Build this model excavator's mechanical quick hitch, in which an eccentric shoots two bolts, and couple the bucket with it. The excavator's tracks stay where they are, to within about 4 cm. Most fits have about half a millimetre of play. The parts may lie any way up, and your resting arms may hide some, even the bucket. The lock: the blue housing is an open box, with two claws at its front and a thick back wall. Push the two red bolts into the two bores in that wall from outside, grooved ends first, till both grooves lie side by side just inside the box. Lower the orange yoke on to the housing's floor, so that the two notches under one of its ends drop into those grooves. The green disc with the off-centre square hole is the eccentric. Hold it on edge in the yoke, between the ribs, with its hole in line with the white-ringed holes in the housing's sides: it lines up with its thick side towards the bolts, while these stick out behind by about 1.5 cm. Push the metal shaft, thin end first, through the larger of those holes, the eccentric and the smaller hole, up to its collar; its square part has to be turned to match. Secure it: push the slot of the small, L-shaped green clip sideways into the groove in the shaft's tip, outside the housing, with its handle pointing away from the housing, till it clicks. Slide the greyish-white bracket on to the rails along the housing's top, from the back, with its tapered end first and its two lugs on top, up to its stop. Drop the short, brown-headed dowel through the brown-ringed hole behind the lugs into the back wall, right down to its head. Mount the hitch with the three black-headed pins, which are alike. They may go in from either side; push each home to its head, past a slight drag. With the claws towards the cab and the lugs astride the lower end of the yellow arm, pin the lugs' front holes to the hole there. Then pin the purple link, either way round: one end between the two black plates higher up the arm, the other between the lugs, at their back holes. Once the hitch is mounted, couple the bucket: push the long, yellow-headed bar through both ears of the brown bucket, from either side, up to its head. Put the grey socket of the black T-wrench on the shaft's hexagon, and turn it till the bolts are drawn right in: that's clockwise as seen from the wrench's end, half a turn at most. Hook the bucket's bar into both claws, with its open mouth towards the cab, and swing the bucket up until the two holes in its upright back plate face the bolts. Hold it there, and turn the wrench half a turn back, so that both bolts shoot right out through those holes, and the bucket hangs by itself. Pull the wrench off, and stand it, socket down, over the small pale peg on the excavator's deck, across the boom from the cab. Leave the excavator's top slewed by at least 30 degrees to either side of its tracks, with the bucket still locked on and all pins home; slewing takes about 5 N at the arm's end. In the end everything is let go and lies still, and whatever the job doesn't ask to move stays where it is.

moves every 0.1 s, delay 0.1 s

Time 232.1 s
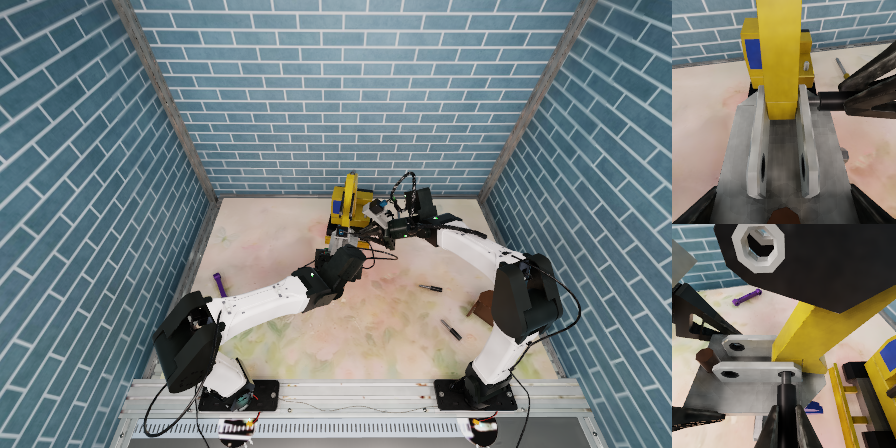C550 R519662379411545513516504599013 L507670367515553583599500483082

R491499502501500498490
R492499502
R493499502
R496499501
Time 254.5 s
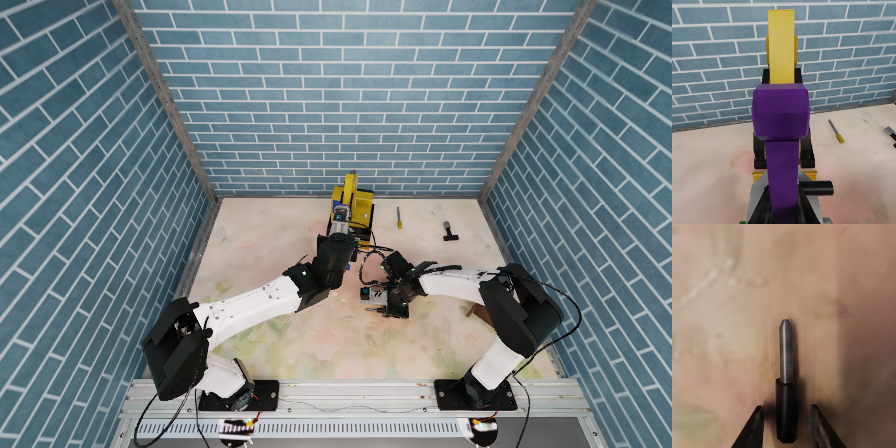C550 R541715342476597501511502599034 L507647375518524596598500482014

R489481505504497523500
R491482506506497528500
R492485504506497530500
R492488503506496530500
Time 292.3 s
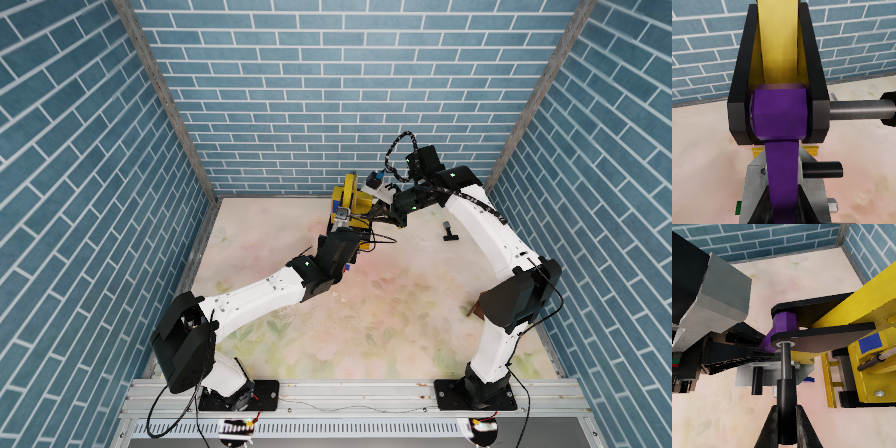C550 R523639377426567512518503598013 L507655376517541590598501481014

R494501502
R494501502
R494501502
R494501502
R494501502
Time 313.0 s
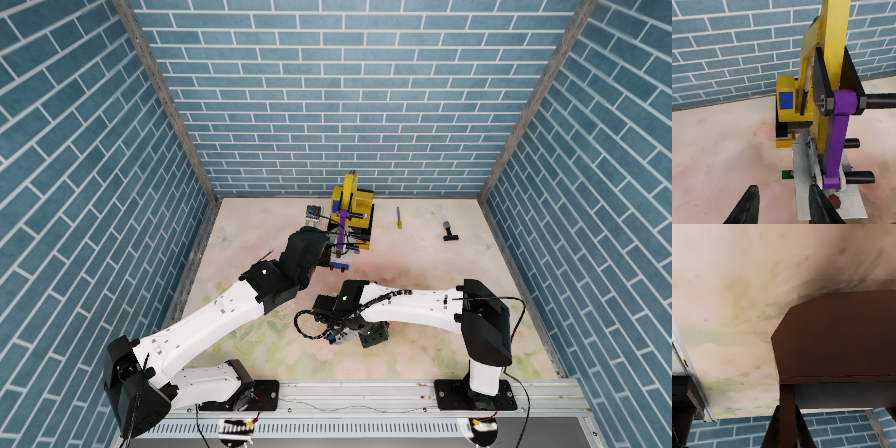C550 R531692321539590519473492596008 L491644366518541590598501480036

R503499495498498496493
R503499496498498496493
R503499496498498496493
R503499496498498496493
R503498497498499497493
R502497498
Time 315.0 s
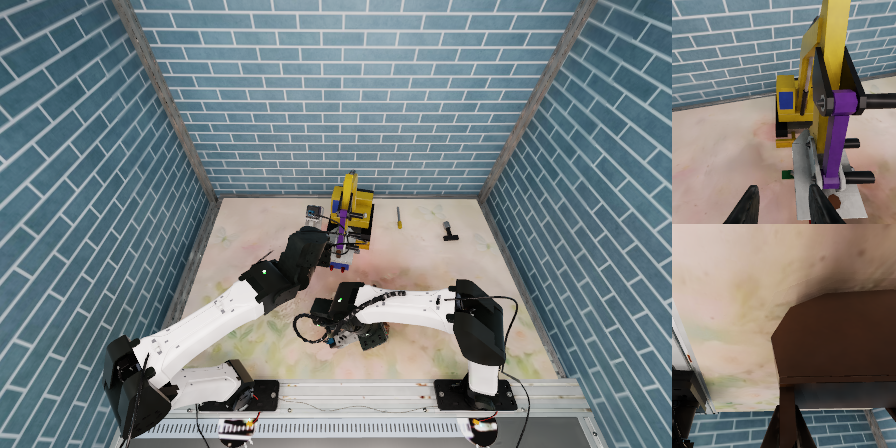C550 R531694319542589517471496596008 L491644366518541590598501480036

R501507500
R501506500
R501505500
R501505500
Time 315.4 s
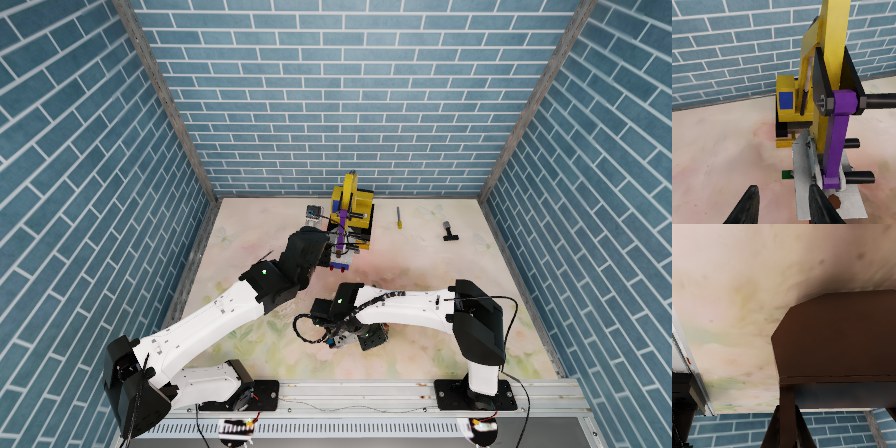C550 R531694319542589517471495596008 L491644366518541590598501480036

R501505500
R501504501
R500502501
R500502501
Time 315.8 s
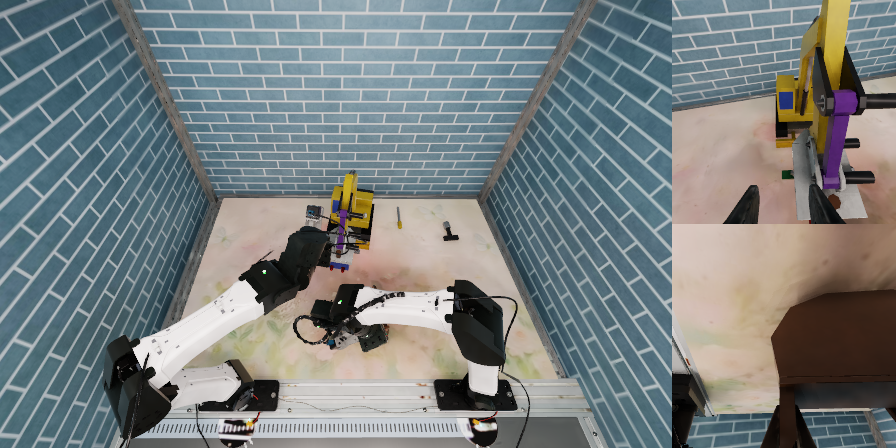C550 R531695319542589517470496595008 L491644366518541590598501480036

R500502501
hold
hold
hold
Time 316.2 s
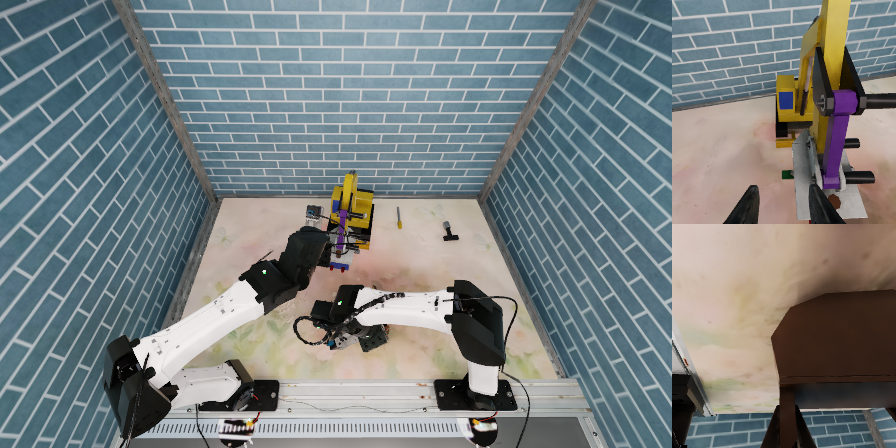C550 R531695319542589518470495595008 L491644366518541590598501480036

R500501501500500500514
R500501501500500500513
R500501501500500500511
hold
hold
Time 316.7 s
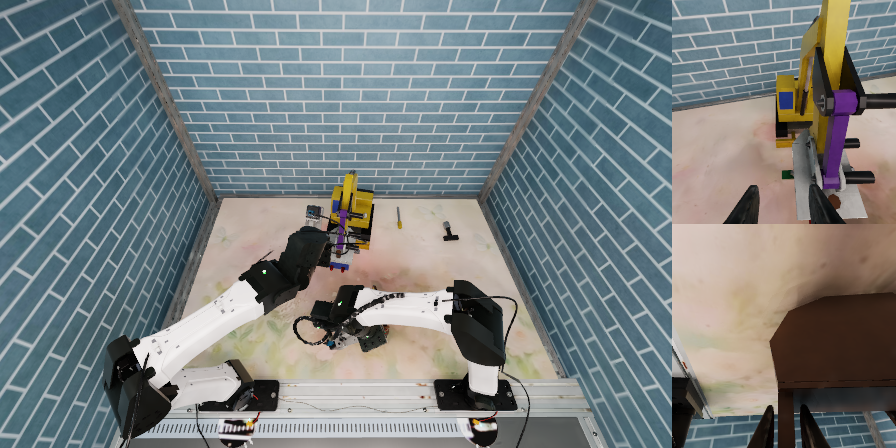C550 R531696319541589518470494595020 L491644366518541590598501480036

R501498500
R504488499500500498500
R507478498499500496500
R505469501501502499500
R502464504503505503500
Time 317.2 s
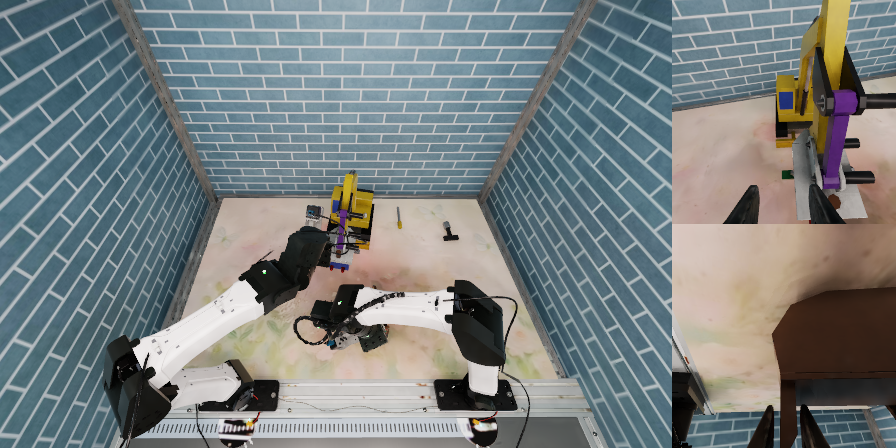C550 R531694319543589518470495595020 L491644366518541590598501480036

R503469507507509509500
R504472510510512514500
R507477513513515518500
R509483515514517519500
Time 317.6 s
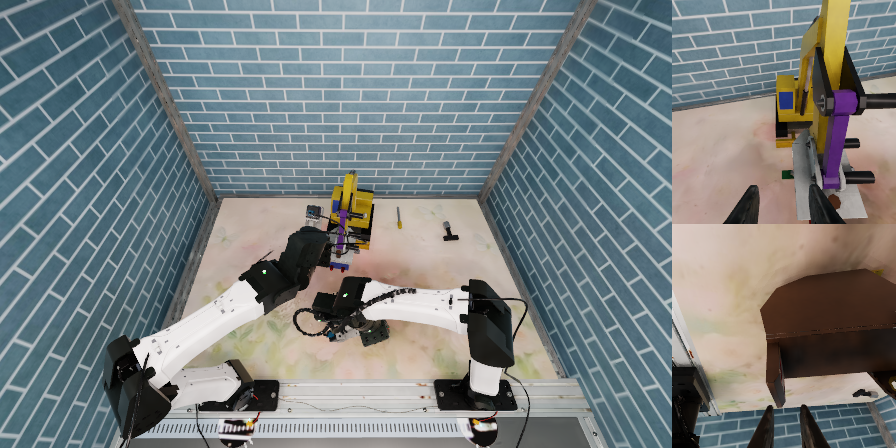C550 R532687321538590520477489597020 L491644366518541590598501480036

R508488516514518520516
R506489519515519521516
R504489521515519522510
R504489523516519522500
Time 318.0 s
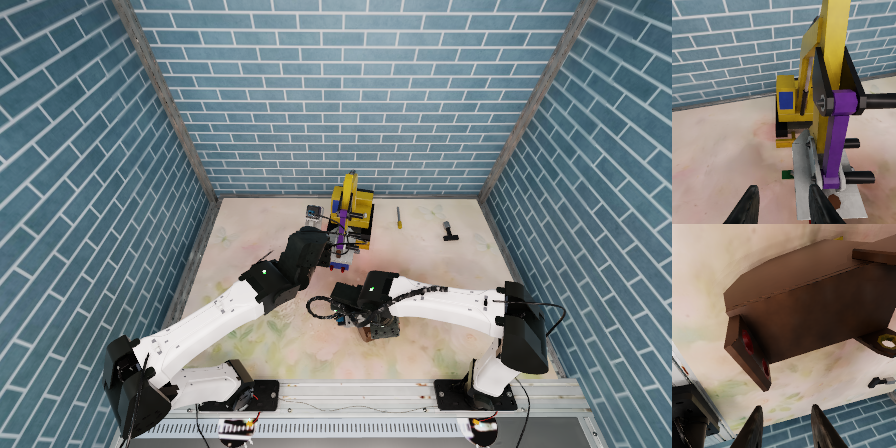C550 R537684325528593524496476597035 L491644366518541590598501480036

R503490526516518523500
R503490528517518523500
R502490531517518524500 L497502499499498499500
R500490534518518524500 L494505499498497499500
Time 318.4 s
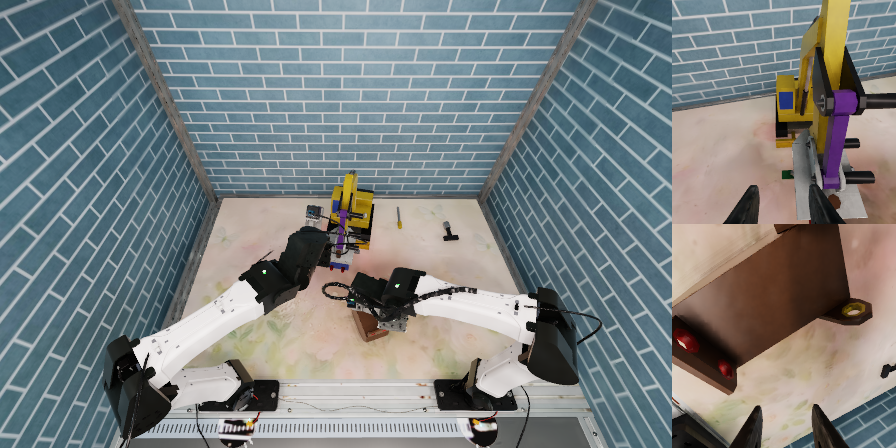C550 R541684331517593532518465592036 L491644366518541590598501480036

R500491538518518524500 L499514490492492499540
R499491541518518525500 L504524480486487499540
R499490543518517524500 L512529473482485499534
R497489543518516524500 L516528471482484498514
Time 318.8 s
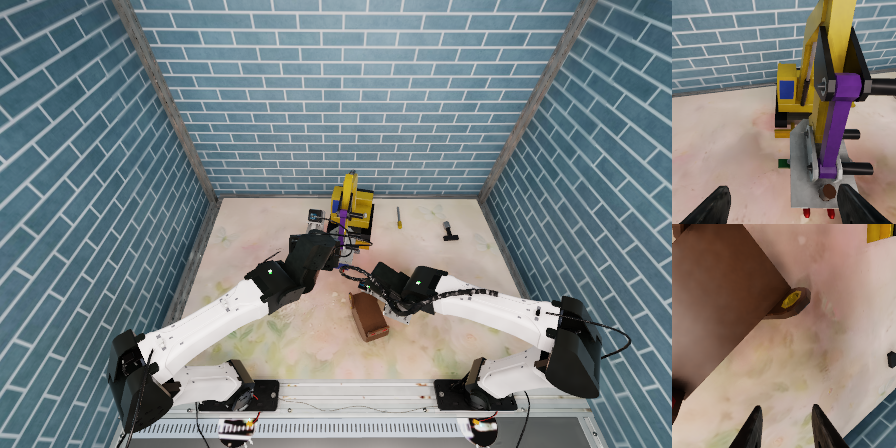C550 R545685339509591541540459582036 L493648363514547587599499485078

R494488537516512521500 L507521476485484499507
R494488538516511520500 L506521476486484499500
R495488540516512520500 L508522476486484499500
R496487540516511520500 L510521476487486499500
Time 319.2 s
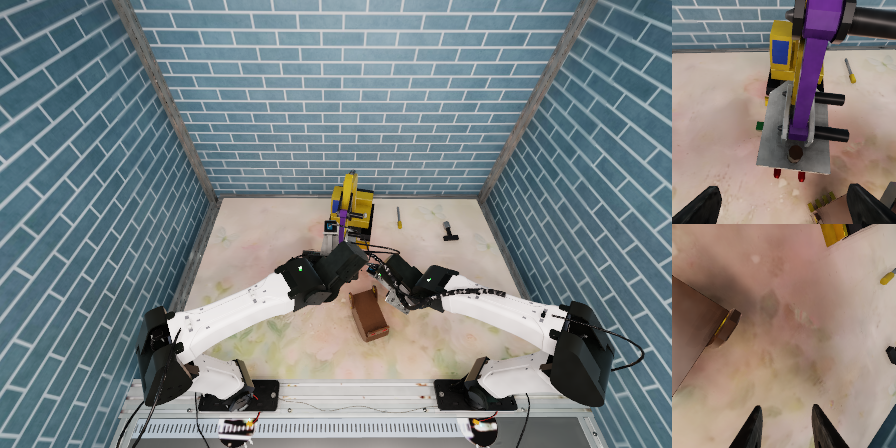C550 R548686349503587550556458571036 L501655355507561579600495495088

R496487541516511521500 L512525477486486500500
R495487543516511521500 L512526477486487500500
R494487544516511521500 L515526477486488500500
R494488545516511521500 L516529475486489500500
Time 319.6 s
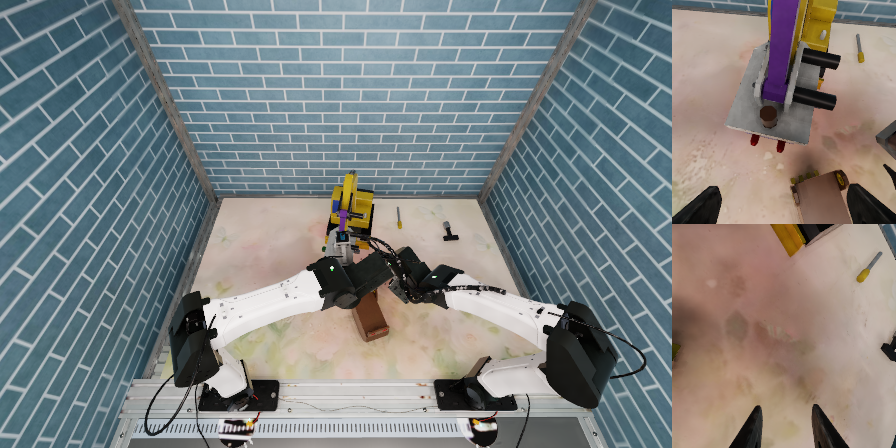C550 R552687359500582558569458559036 L509663349500571571600493506088

R495492546516510520500 L516531474486490500500
R496494547516510520500 L516532474485490500500
R497493549516510520500 L516534475485490500500
R496492551517511521500 L516535476485490501500
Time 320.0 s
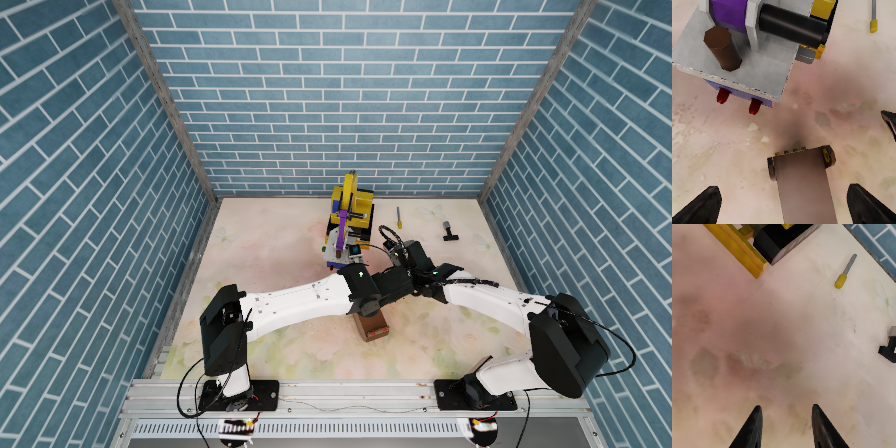C550 R555689370498576565580462546036 L517673342497579561599492515088

R497490552517511521500 L515535475485490502500
R499492553517511520500 L513535476486491502500
R500493553516511519500 L512533476487491502500
R500492552516510518500 L509531477487492503500
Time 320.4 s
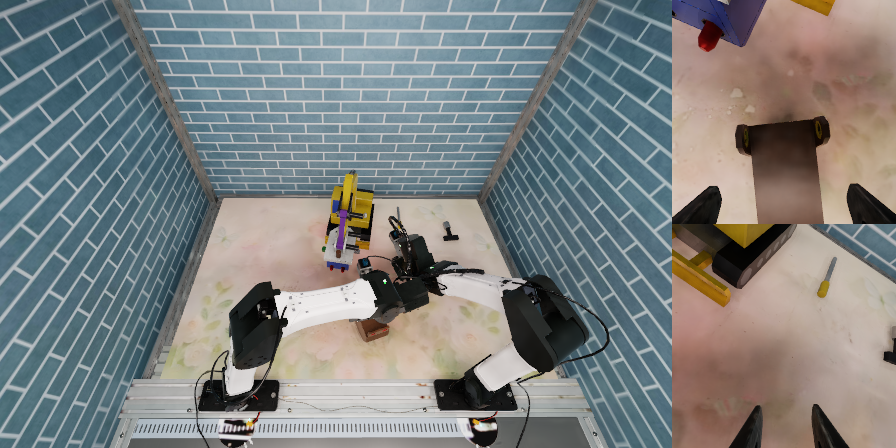C550 R558694382499571571589469533036 L525684337494587550597493524088

R499490555517510518500 L506523482490493503500
R498485559519510519500 L501516486492495504500
R499485561519511519500 L497511488494496504500
R499486560519511518500 L495506491496498505500
